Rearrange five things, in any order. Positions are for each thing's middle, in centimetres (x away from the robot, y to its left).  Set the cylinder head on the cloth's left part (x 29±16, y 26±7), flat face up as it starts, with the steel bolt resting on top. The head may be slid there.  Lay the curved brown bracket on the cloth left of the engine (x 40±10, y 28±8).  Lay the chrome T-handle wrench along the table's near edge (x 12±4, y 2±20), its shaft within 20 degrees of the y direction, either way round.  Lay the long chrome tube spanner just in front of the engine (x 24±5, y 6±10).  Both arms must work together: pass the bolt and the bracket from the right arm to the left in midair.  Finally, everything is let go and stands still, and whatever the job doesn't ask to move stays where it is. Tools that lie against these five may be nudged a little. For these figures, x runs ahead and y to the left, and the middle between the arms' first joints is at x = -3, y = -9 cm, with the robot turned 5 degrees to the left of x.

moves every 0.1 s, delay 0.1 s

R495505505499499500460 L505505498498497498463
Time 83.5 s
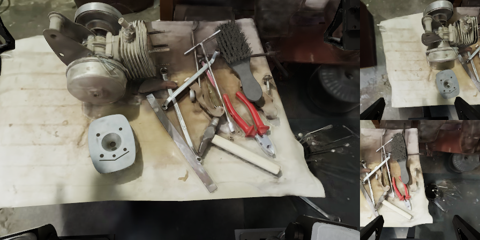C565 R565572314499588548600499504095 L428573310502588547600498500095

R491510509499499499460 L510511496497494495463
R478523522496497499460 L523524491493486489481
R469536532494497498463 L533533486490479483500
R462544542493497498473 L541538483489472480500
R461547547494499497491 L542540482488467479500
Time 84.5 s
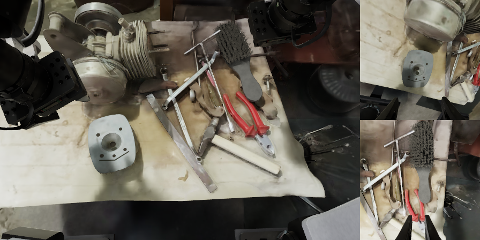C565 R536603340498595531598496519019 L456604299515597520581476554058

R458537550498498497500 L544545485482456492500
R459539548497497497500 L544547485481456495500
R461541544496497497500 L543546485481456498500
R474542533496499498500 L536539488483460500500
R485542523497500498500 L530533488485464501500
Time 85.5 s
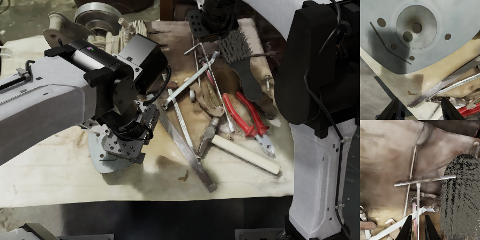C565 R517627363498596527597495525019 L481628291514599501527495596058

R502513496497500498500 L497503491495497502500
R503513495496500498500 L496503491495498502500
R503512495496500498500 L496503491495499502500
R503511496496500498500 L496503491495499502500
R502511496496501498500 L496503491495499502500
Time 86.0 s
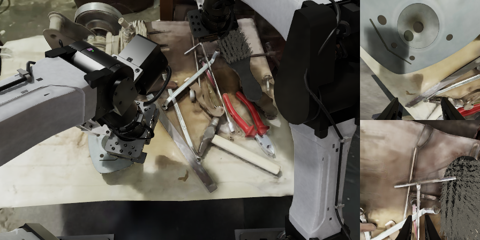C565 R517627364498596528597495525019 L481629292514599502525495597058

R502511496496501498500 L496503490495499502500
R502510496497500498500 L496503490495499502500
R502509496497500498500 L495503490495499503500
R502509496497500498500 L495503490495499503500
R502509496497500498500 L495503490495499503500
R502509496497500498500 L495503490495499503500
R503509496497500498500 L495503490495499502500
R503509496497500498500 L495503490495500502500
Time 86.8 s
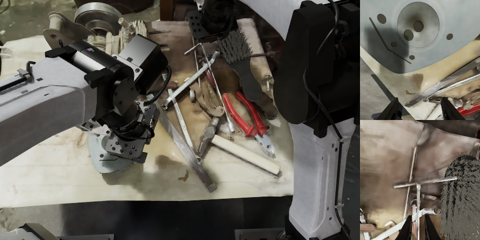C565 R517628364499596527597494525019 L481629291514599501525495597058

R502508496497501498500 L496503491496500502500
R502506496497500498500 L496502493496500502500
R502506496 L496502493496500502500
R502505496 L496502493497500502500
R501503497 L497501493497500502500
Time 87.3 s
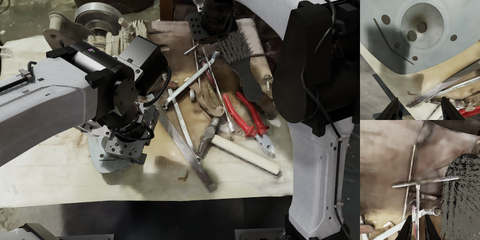C565 R518629363499597526597494525019 L481629291514599500525496597058

R501503497 L497501494497500502500
R501503497 L497501494497500502500
R501503497 L497501494497500502500
R501503497 L497501494497500501500
R501506498 L497506494497500501500
R501509499 L498511494497500501500
R500517501499501499500 L499523493
R499524503 L501533495
R499528503499502499500 L499532497499501500500
R499527504 L496526502
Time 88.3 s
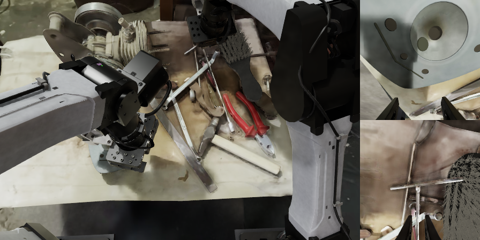C565 R518634364500597525597494525019 L479638287511599496525502597058

R499521504 L489513506
R499515504 L482505507
R499510503 L472501507
R500509501 L466499506501503500500
R500508499 L456498505501503501500
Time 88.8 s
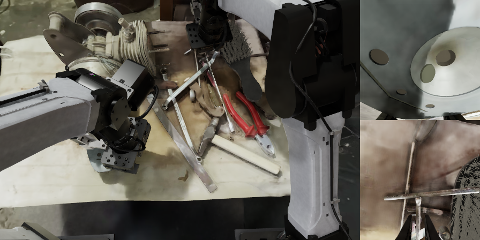C565 R517639365500597526597494524019 L473642290514599497523500597058

R501508498 L450499503501504502500
R501507498 L446499501500505503500
R501507497 L444499499499506504500
R501507497 L445499498498506504500
R501507497 L445499497498507503500
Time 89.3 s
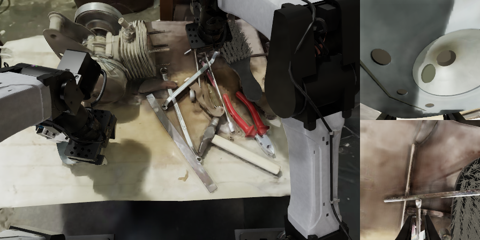C565 R517639366500597526597494524019 L456642294516599499520498598058

R501506497 L446499497498507503500
R501506497 L446499499498507503500
R501506497 L450499500498507503500
R501505497 L453498502499508503500
R500505497 L461497502499508504500
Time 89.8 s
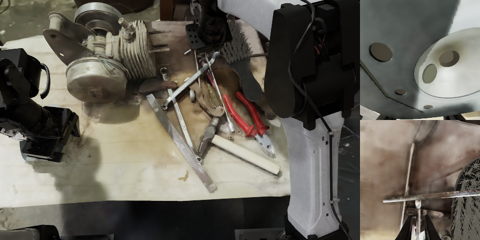C565 R517639366500597526597494524019 L437642295517599499520498598058

R500504498 L466498501499507503500
R500504498 L475498501499506503500
R500504498 L480498500499505503500
R500504498 L486498499499504503500
R500504498 L489497499499503503500
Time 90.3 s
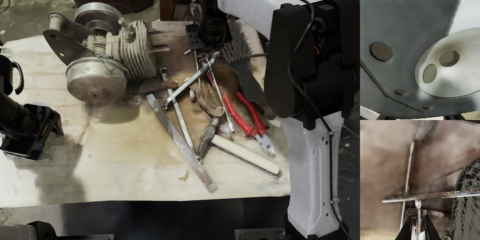C565 R517640365500597526597494524019 L428642296517599498524498597058

R500504498 L490497500499502503500
R500503498 L491497500499501503500
R500502498 L491498500499501503500
R500501499 L491498500499501503500
R500501499 L491498500499501503500
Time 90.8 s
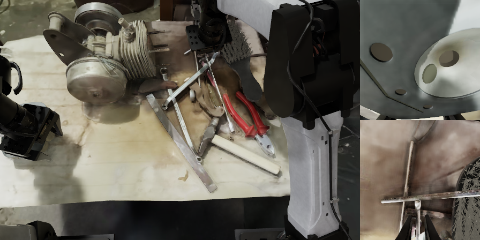C565 R517641365501597525597493523019 L428642296517599498526498597058

L491497500499501503500
L491498500499501503500
L491497500499501503500
L491498500499501503500
L491498500499501503500
L491498500499501503500
L491498500499500503500
L491498500499500503500
L492498500499500503500
L493498500499501503500
L494498500499500503500
L494498500
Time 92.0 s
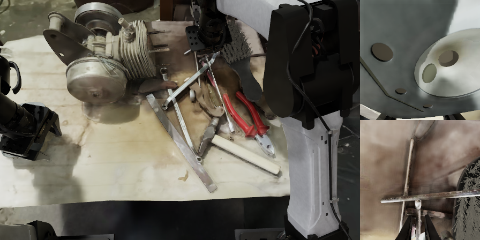C565 R517641365501597525597493523019 L427642296516599498526498597058

L494498500
L494498500
L494498500
L495499500
L497499500
hold
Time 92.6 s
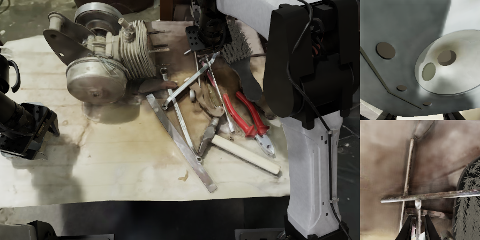C565 R517641365501597525597493523019 L426641296514599497526499597058

hold
hold
hold
R500500500500500500481
R500500500500500500481
R500500500500500500495
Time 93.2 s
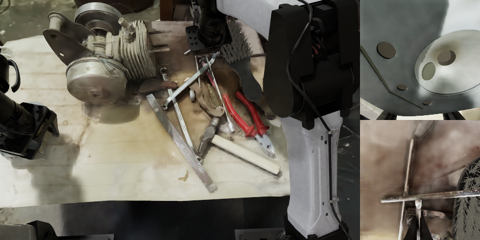C565 R517641365501597525597493523006 L426641296514599497526499597058

R500500500500500500495
R500500500500500500495
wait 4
R500495500 L503490499
R500490499 L507480499
R500478498 L508467501503506500500
R500466497 L510457503505511500500
R499459487501498501495 L506457508510523501500
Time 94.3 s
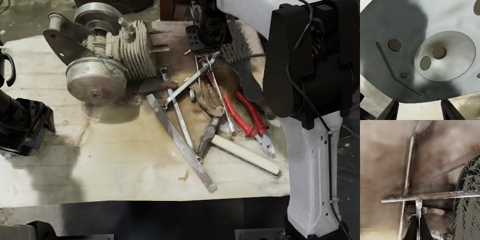C565 R517639364501597523597493524006 L425636297512599498527499596058

R500456475501495501495 L501462511512533501500
R500459453500491502495 L497469512513539502500
R500458436500486503495 L495471514514543503500
R496461428501482504495 L493469517516545505500
R490466428502480505495 L493467519517546507500
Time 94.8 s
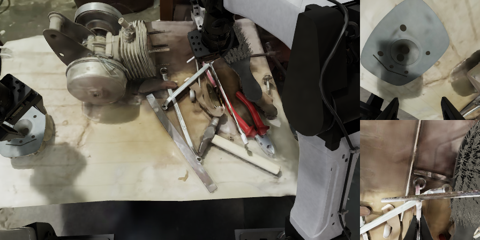C565 R519630345501598517594493533006 L421622304508599509564488576058

R480473433502479506495 L493466521517547508500
R474478434501479507495 L493466521517547510500
R465480437500478507495 L493467522516546511500
R459481438499479507495 L493467522516546512500
R452482440499478506495 L495470520515541512500
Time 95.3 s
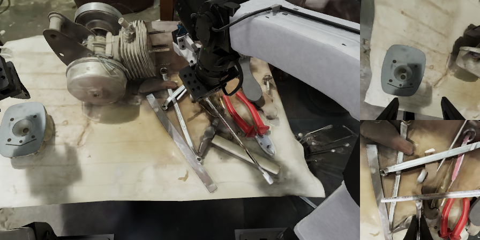C565 R508624318493599515582497557006 L416612312504598522594489531058

R449485441497479506495 L496473519514537511500
R446490445496478505495 L500479515511529508500
R445493449494478505495 L502481513510522505500
R440496457494477506495 L505485511509515502500
R435501464493475506495 L506489509508510500500
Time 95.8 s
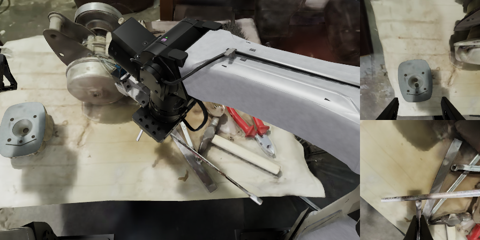C565 R487623299487599508562502579006 L414606315501596527600498502058

R431507470492472505495 L508490509507507499500
R428510474491468505495 L508490509507505498500
R427511476491466506495 L508490509507504498500
R429511475490465506495 L508490509507504498500
R446515477491470505495 L508491509507504498500
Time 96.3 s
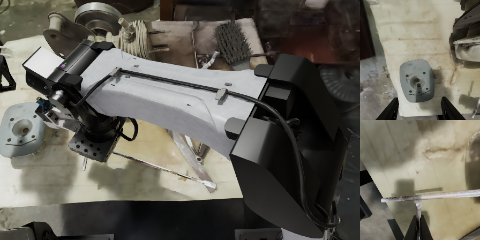C565 R457630289483598494530511595006 L414606315501596527600499498058

R461519479492474504495 L508490509507504498500
R484522484493483502495 L508490509507503498500
R495523490495490501495 L508490509507503498500
R499516494496495502495 L508490509507503498500
R499511495497496503495 L508490509507503498500
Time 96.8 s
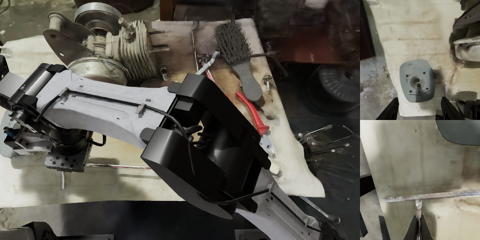C565 R444641284484598484506517598006 L414606315501596527600499498058

R499509495497497503495 L508490509507503498500
R499507495497497503495 L507491508507503498500
R500506495497498502495 L505492507506502499500
R500504495497498502495 L503494505504502499500
R500502495497498501495 L502497504
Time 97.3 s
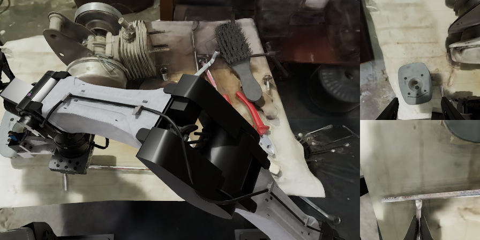C565 R443644284483597485505517598006 L415605316503595531600498497058

R501502495497498501495 L501498503
R502502495497498501495 L501498503
R502502495497498501495 L501499502
R502502495497498500495 L501499502
R503502495497498500495 L501499502
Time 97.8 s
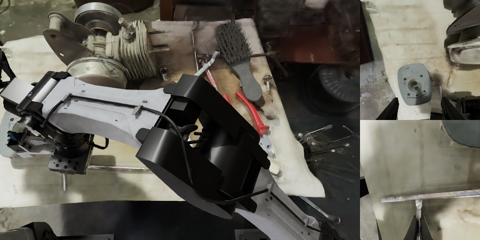C565 R443644284482597484505517598006 L415604316504595532600497496058

R503502495497498500495 L502499503
R503502495497498500495 L502499502
R503502495497498500495 L501499502
R503502495497498500495 L500499502
R503502496497499500495 L500499502
R503502497 L500499502
R503501498 L501499502
R503501499 L501500502
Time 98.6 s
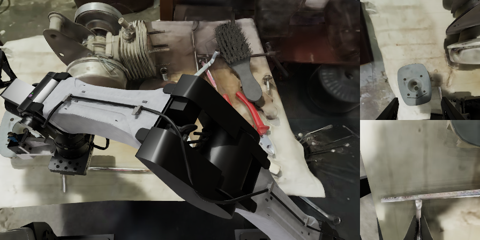C565 R443644283482597482504518598006 L415604316504595532600497495058

R503501499 L501500502
R503501499
R503501499
R502501498
R502501499
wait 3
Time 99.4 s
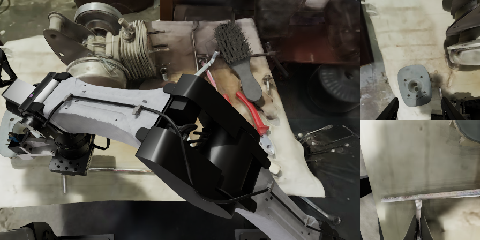C565 R443644283482597481504520598006 L415604317504594533600497495058

hold
R501499500500499499521 L500500499500500500470
R501497500500499499521 L500500499500500500470
R502487502501500499516 L500500499500500500484
R503478507503501499500
R514465511504505499500
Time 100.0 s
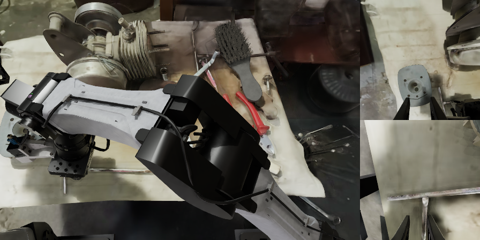C565 R444643281483596478502523597025 L415604317504594533600497495029

R522452515505509500500
R542449519507518502500 L508500501499502501500
R558448521508525503500 L516499502499504502500
R569455524510531502500 L536497505498509503500
R565462529511534503500 L550496506497513505500
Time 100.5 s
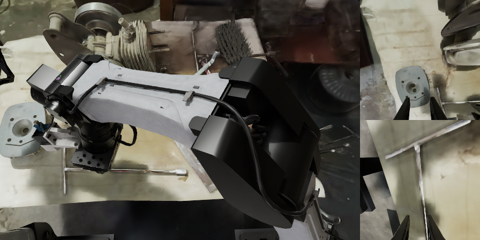C565 R462634283486597481518521596025 L419603318505594533600498490029

R563470533512535503500 L562495506496515506500
R563475534511535503500 L565493506496515507500
R564478538511534502500 L564492506496514508500
R564478540512533501500 L563495508495513508500
R565481542512532500500 L562503509494512509500
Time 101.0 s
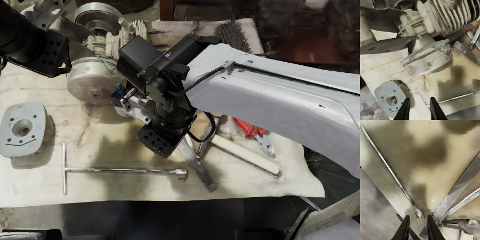C565 R493627292483598495557514581025 L449599322509594532592504461029

R566483543511532500500 L562508509494512510500
R567485545510531499500 L561510509496512511500
R567487547510530498500 L560510511497512511500
R566489548510529497500 L556518515498510510500
R566490549510528497500 L553527518499508509500
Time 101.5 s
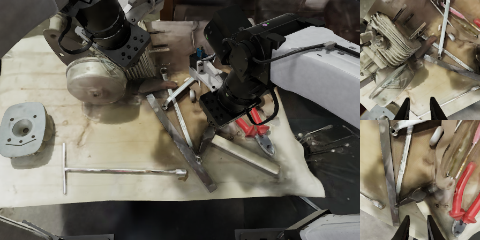C565 R522625307487599508586508550025 L480599326509596528578510438029

R566491551510527496500 L547540520499504508500
R566493555510526496500 L546547525500502506500
R562495558510524495500 L543552529501499505500
R561495560510523495500 L541553532502498504500
R545503552510517495500 L529551529503497503500
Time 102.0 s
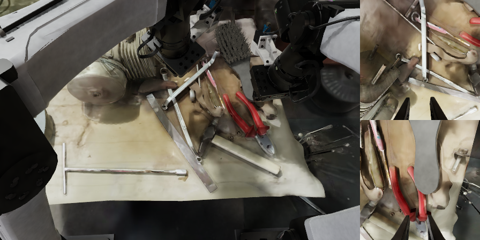C565 R551628324495599514599503513025 L503617333505597524569514429029

R531512544509512496500 L518548526503497502500
R516514532508507497500 L506538520503496502500
R508512526508504498500 L501532515502497502500
R505503520508504498500 L497526508500497503500
R505497516507504497500 L495522504499497504500
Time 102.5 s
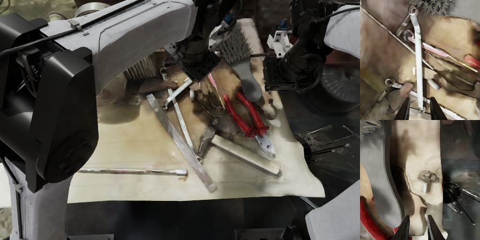C565 R557635333498598517600501506025 L509627339507596527569515429029

R505494514506504498500 L494519502499497504500
R505493512505503498500 L493519501498497504500
R505494511504503498500 L492519500498497505500
R504494510504503498500 L492518500498497505500
R505494511504503498500 L492518500498497505500
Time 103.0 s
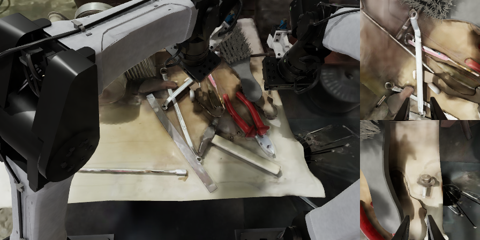C565 R557636333498598519600501505025 L510627340508596528569515429029

R505493511504503498500 L492518500498497505500
R505493511504503498500 L492518499497497505500
R505493511504503498500 L491518499497497505500
R505493511505503497500 L492517499497497504500
R505493511505503497500 L493514499498497504500
R504493510504503498500 L493513499498497503500
R503493509504502498500 L493513499498497503500
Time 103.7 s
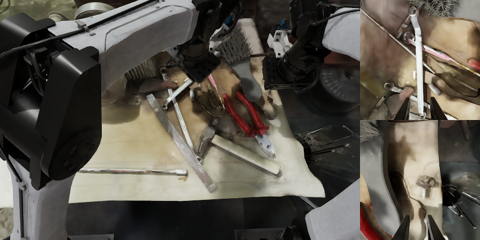C565 R558635334499598519600500505025 L509629340507596528569516429029

R503493508504502498500 L493513499498497503500
R503493508504502498500 L494511500498497503500
R504494508503502499500 L494510500499497503500
R504494508503502499500 L494510500499497503500
R503494508503502499500 L494510500499497503500
R503494508503502498500 L494510500498498503500
R503494508503502498500 L495510500498498503500
R503494508503502499500 L495510500498498503500
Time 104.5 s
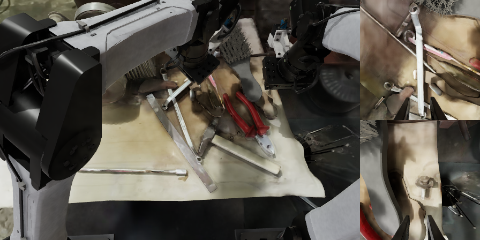C565 R558635334499598519600500504025 L509630339506596528569516430029

R503494508503502499500 L495509500498498502500
R503494508503502499500 L496507500499498502500
R503494508503502498500 L496507500499498502500
R503494508503502498500 L496507500499498502500
R505503513504504498500 L501509506497497503500
R508512518505507498500 L507512513495496503500
R509517520506507497500 L510518518493495503500
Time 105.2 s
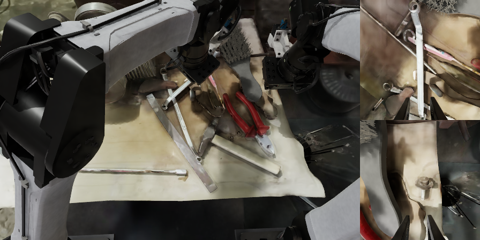C565 R558636335499598520600500504025 L509631341505596527570516430029

R508519520506506497500 L509523517493495503500
R507513517506505497500 L502528509493496503500
R506508516506504498500 L497531503494497503500
R506503513505503498500 L494527500495498502500
R505503510504503498500 L496521501497498501500
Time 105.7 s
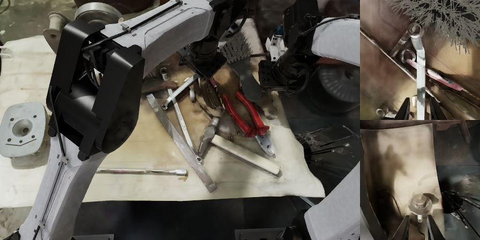C565 R559643338501597522600499500025 L513639347502597523572515432029

R505503507503503498500 L497517501
R505503505502503498500 L497516501
R503503499499502500500 L497515499497499501500
R501504495497501501500 L496514499497499501500
R501504495 L498509498498500500500
